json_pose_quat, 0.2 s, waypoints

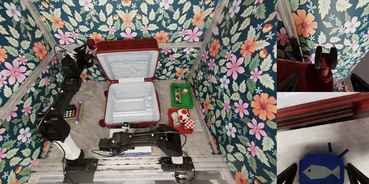R 126 17 101, 49 -8 -87, -17 -98 0, 90. L 557 243 480, 94 -25 21, -20 6 98, 91. Camera -135 -72 897, 64 0 -77, -2 -100 -2
{"right": {"position": [0.126, 0.017, 0.101], "rotation": [0.020, 0.963, -0.085, 0.254], "gripper": 0.090}, "left": {"position": [0.557, 0.243, 0.480], "rotation": [0.617, 0.499, 0.385, 0.471], "gripper": 0.091}}

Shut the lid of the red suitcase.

{"right": {"position": [0.126, 0.017, 0.098], "rotation": [0.018, 0.964, -0.086, 0.252], "gripper": 0.091}, "left": {"gripper": 0.092}}
